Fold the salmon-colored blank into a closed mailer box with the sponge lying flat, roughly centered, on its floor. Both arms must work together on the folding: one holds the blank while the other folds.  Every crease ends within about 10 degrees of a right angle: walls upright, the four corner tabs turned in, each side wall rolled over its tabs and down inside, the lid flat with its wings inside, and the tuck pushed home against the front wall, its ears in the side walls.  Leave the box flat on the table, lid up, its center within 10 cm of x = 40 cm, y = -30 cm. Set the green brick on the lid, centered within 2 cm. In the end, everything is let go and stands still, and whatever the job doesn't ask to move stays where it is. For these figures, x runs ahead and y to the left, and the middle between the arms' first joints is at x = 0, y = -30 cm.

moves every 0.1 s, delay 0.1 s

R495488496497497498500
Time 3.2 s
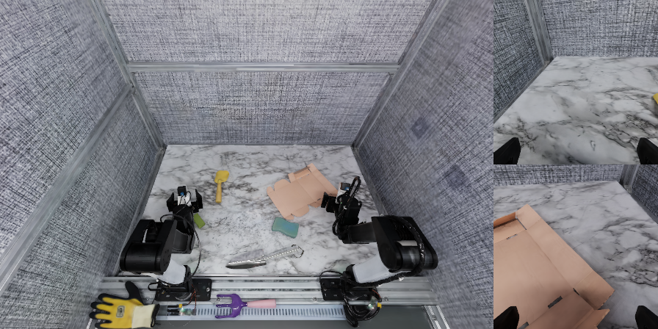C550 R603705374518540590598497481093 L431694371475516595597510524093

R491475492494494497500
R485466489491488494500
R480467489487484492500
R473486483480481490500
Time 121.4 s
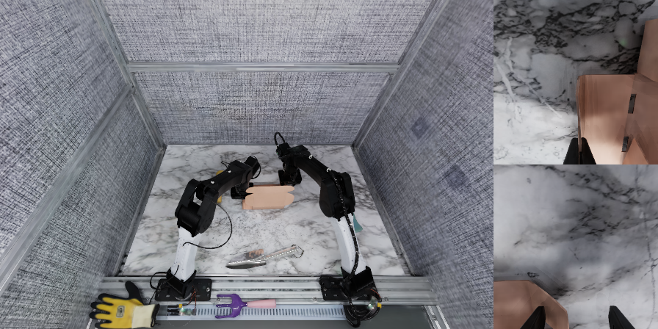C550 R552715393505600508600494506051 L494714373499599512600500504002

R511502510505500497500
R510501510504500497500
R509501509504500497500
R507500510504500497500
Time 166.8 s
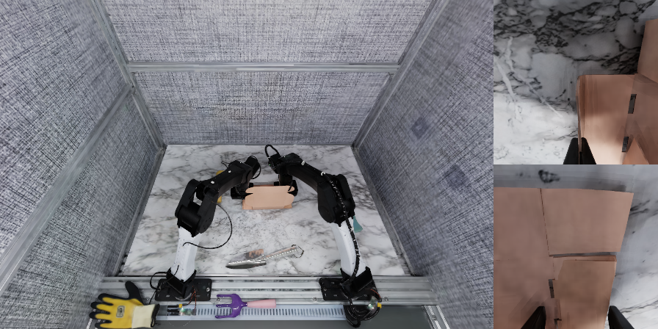C550 R546717376512599495599488505050 L494714373499599512600501504002

R500507500500500495490
R500507500499500495494
R502507500499500495500
R502507500499500496508
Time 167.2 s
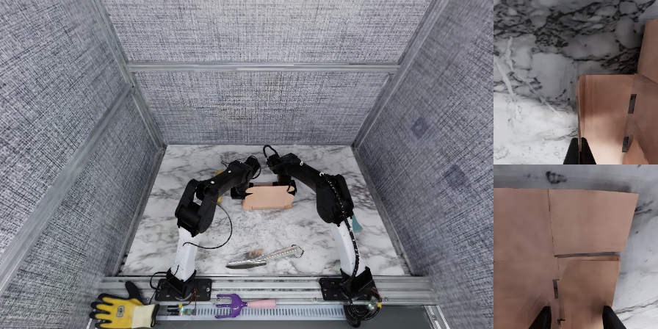C550 R545718376513599495599487505041 L494714373499599512600501504002

R503507500500501496508
R502507500499501497505
R500508500
R500508500
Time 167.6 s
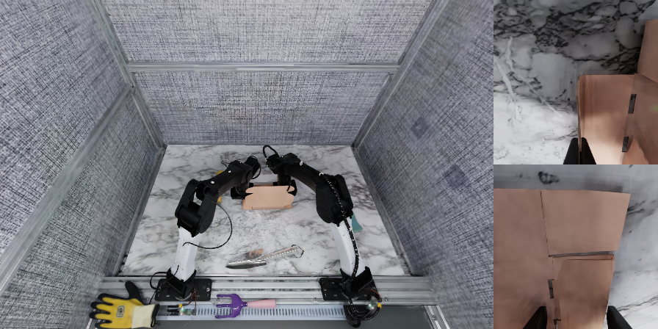C550 R546717376515599496599485505048 L494714373499599512600501504002

R500508500
R500508500
R500507500
R500507500
R500507500
R500507500
R500507500
R500508500
R500508500
R500507500
R500507500
R500507500
R499508500499500499494
R499508500499500500494
R500508500
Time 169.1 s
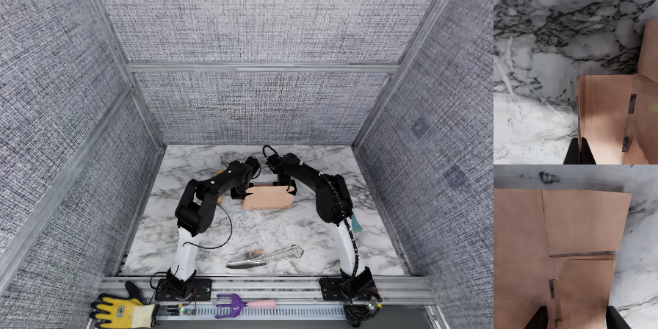C550 R546717376515599496599485505043 L494714373499599512600501504002

R500508499
R499507499
R499507499
R500507499
R500507499
R500507499
R499507499
R500507499
R500507499
R500507499
R499507499
R499507499
R499507499
R500507499
R500507499499500499504
R500507499
R500507499
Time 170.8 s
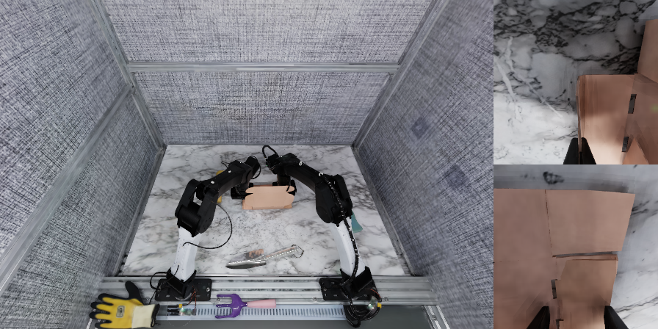C550 R546717376515599496599485505045 L494714373499599512600501504002

R499507499
R499507499
R499508499
R499508499
R499507500
R500508500
R500507500
R499507499
R499508499
R499508499
R499507500
R499508499
R499507499
R499507500
R500508500
R499507500
R499507499
R499507499
R499509500499500503500
R499510500499500507500
R499512499498500509500
R498515499498500511500
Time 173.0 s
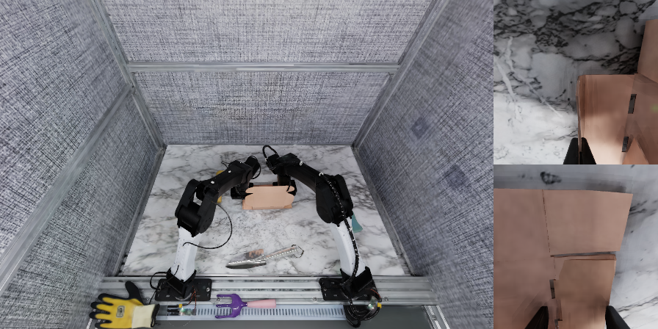C550 R546718376513599496599488504045 L494714373499599512600501504002

R498514499498499509500
R497513499498499506500
R498513499498498503500
R498512499
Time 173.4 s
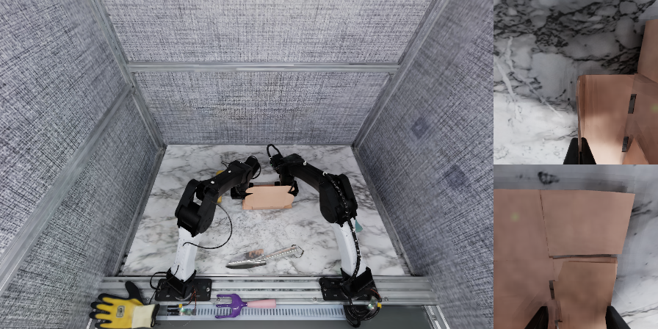C550 R546718376507600496600493504046 L494714373499599512600501504002

R498512499
R497512499
R498512499
R498512499
R498512499
R498512499
R498512499
R498512499
R498512499
R498512499
R498512499
R499513499499499502500
R501515499499499503500
R502515499499499504506
R502515499498499504506
R501514499498499503500
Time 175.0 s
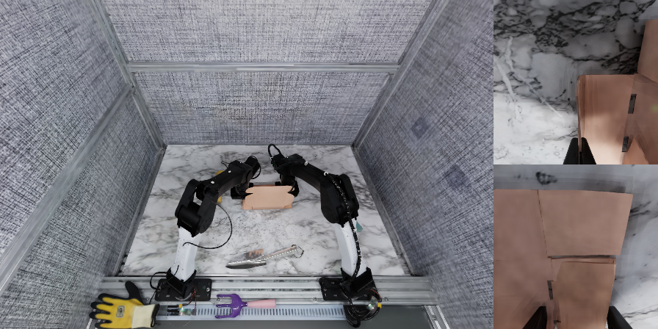C550 R547718376504600496600496504051 L494714373499599512600501504002

R500514499498498502500
R500514499
R500514499
R500514499
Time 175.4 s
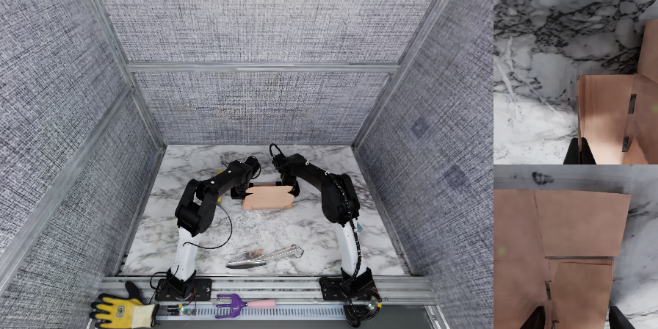C550 R547718376503600495600497504051 L494714373499599512600501504002

R500514499
R500514499
R500514499
R500514499
R500514499
R500514499
R500514499
R500514499
R500514499
R500514499
R499511498499499502500
R498509499499499504500
R499508499499499504495
R500508499499499503495
R502507499499498502491
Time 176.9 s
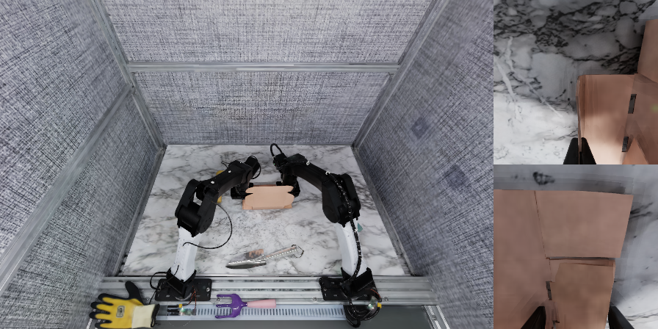C550 R547718376501600495600499504048 L494714373499599512600501504002

R503507499499499501493
R503508499499499501490
R502507499500498501493
R501508498500498501495
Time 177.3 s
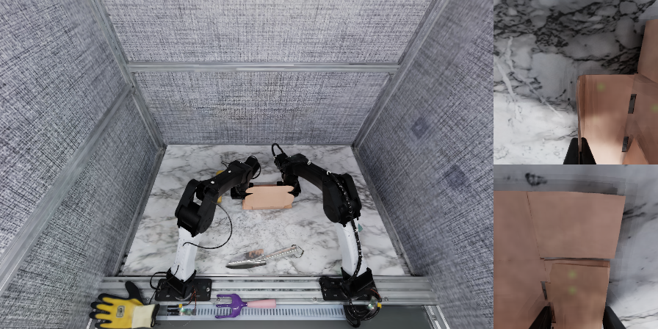C550 R548718376501600495600500503037 L494714373499599512600501504002

R499507498
R499507498
R499507498
R499507498
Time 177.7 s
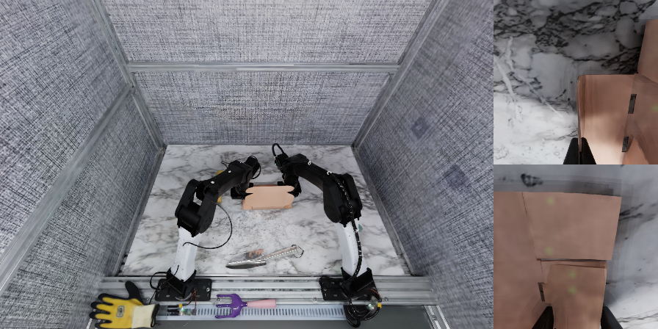C550 R548719376500600495600500504037 L494714373499599512600501504002

R499507498
R499507498
R499507498
R499507498
R499507498
R499507498
R499507498
R499507498
R499507498
R499506498
R500504498499498506500
R500502498499498511500
R500500498498498516500
R500498498498498519500
R500496498498498521500
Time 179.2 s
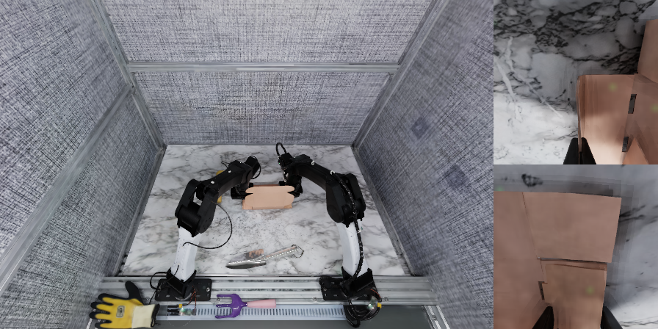C550 R548718376489599494599511504037 L494714373499599512600501504002

R500496498499498522500
R500497498499498516500
R499498498499498509500
R499499498500498504500
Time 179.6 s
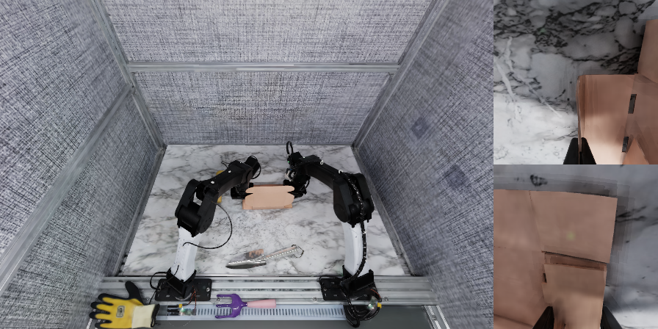C550 R548718376473596493596528503036 L494714373499599512600500504002

R499499498500498502500
R500499498
R500500498
hold
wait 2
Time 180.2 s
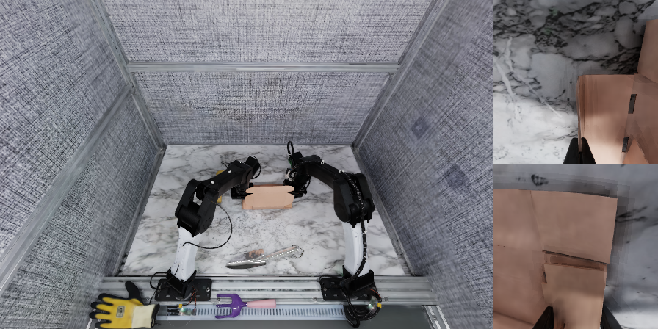C550 R548717376472596493596529503036 L494714373499599512600500504002

R499500498
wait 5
R499501498501499493500
R499502498501499486500
R501502499501499479500
R501502500501500475500
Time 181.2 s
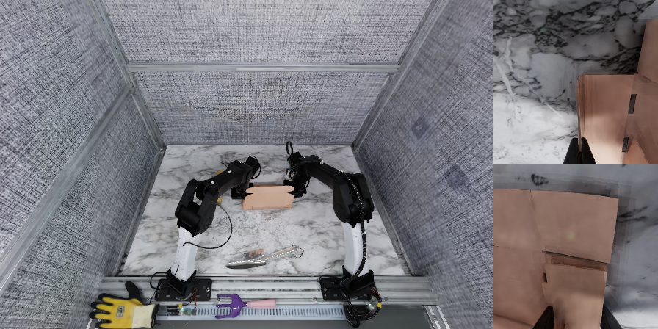C550 R548718376480598493598521505036 L494714373499599512600501504002

R502501499501501482500
R502500500501501489500
R502499500501501494511
R501498500500501495511
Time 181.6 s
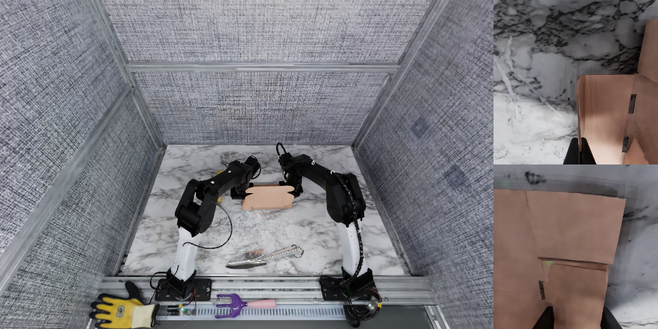C550 R548719376493600494600507506040 L494714373499599512600501504002

R500492498500501494507
R497486496500501494500
R496486492500501495493
R494486488500501497493
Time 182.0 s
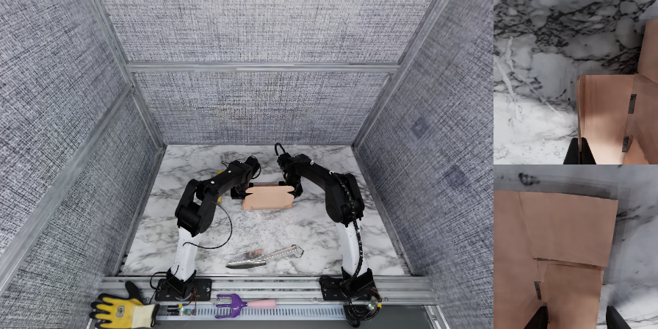C550 R548718376498600495600502505044 L494714373499599512600501504002

R487487489500501498482
R484487490500501499486
R481487491500500500491
R481487492499500501491
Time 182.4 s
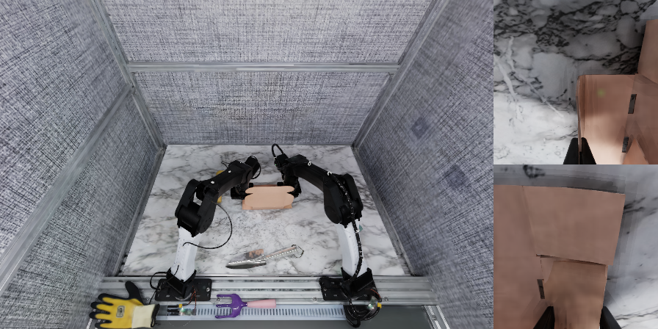C550 R548718375502600496600498504035 L494714373498599512600502503002

R479487493499500502481
R476488493499499504481 L502500501
R474488493499499505481 L502500501
R471488493499499506490 L502500501
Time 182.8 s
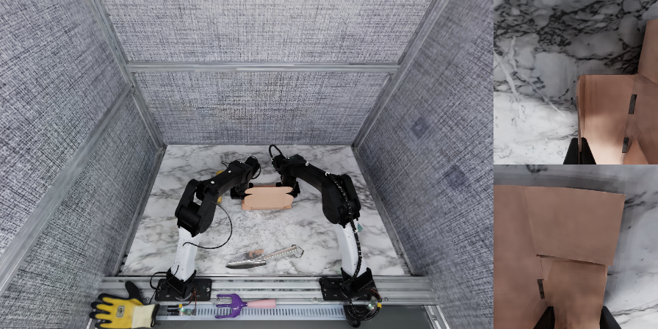C550 R547718374506600496600494504035 L493714373497599512600502503002

R469488493499499506490 L503500501
R469488492498499507490 L503500501
R469488492498499508490 L503500501
R470489492498499509490 L503500502
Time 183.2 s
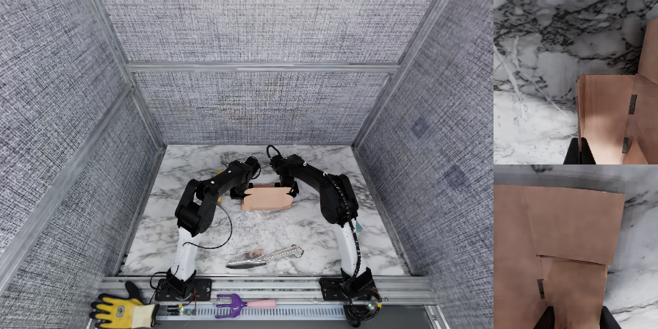C550 R547718375509599496600491504035 L493714373497599512600503503002

R470489492498499510490 L503500502
R470489492498499510490 L504500502
R470489492499499510490 L504500502
R471489492499499510490 L504500502
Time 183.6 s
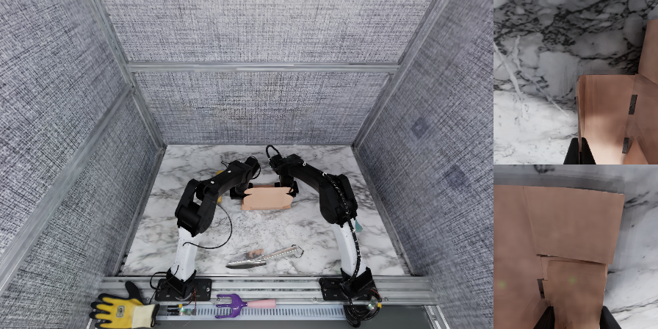C550 R546717374510599496599491504035 L493714373496599512600504503002

R473492493499499510490 L504500502
R475492493498499510490 L505500503500499497499
R475492494498499510490 L506500503501499497499
R475492494498499510490 L506500503501500497499
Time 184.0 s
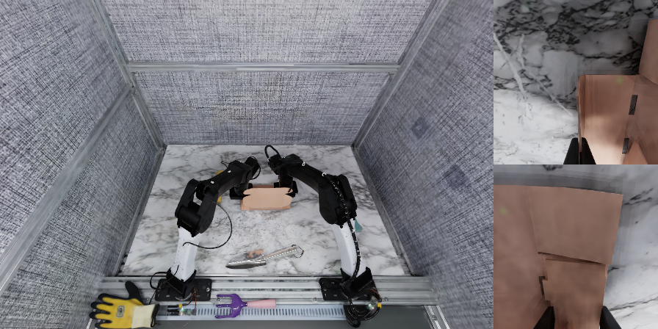C550 R545717374510599496599490504035 L492714373495599512600504503002

R477494494498499510490 L506500503501500497499
R477496494498499510490 L506500503501500497499
R477497494498499510490 L506500503501500497499
R478496494498499510490 L506500503501500497499
R477496494498499510490 L506500503501500497499
R478497494498499510490 L506500503501500497499
R477497494498499510490 L506500503501500497499
R477497494498499510490 L506499503
R478496494498499510490 L506500503
R478497494498499510490 L506500503
R478497494498499510490 L505500503
R500500500500500500490 L505500503
L506499503
L506500503
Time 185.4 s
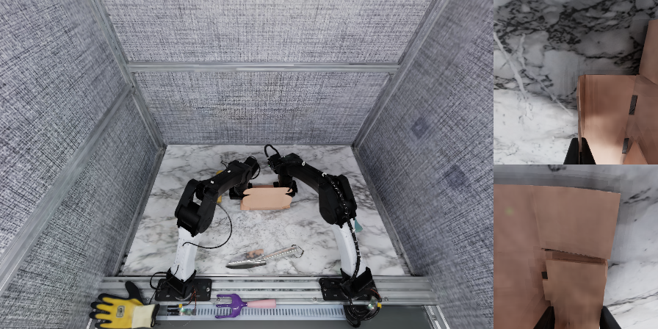C550 R545716374510599496599490504035 L492714373496599511600504503002

L505500503
R498500499 L505500503
R497500499 L505500503
R497500499 L504500503
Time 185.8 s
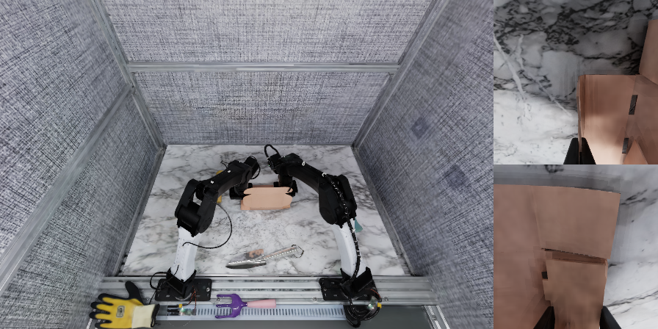C550 R546716374511599496599489504035 L492714373496599511600503503002

R497500499 L504500503
R497500499 L504500502
R502503500498500505508 L504499502
R506507501497500508500 L504500503
R510508502497499512500 L504499503
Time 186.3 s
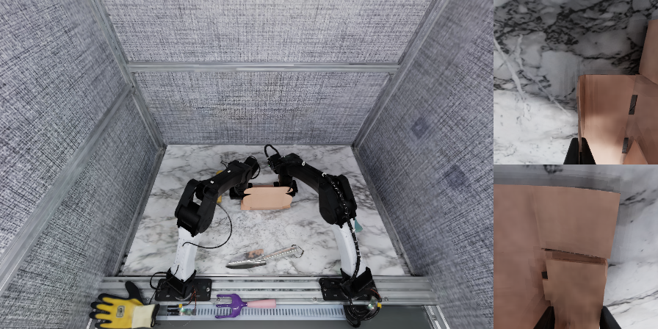C550 R546716375510599496599490504036 L493714373497599511600503504002

R513509503497500516500 L503499503
R511502502499500513500 L503500502
R510501501500500507500 L502500502
R510501501 L502500502
